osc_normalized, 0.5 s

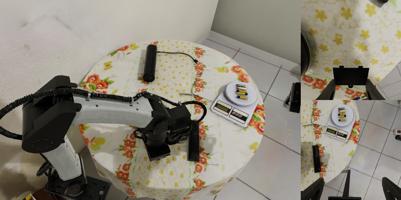R 278 -314 312, 48 1 -88, 1 -100 -1, 93. L 168 46 57, 1 -2 -100, -83 -56 0, 50. Camera -113 -15 712, 60 17 -78, 27 -96 0

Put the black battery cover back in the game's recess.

[0.000, 0.000, 0.000, 0.000, 0.000, 0.000, -1.00, 0.532, 0.089, 0.071, 0.008, -0.008, -0.768, 0.16]
